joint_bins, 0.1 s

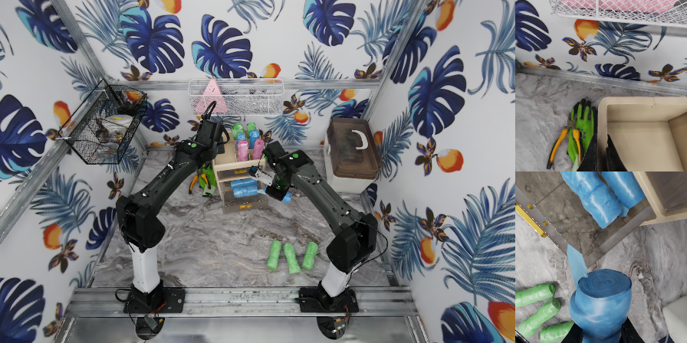R joints 30 99 101 -75 2 -33, 328 -124 208, 26 12 -96, 86 -47 17, 27. L joints -28 115 116 -42 -30 -24, 521 129 274, 81 15 -57, 18 -98 -1, 8. Camera -116 -58 886, 62 0 -78, 0 -100 0

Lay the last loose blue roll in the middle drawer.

132 137 142 124 127 120 0 128 128 128 128 128 128 0
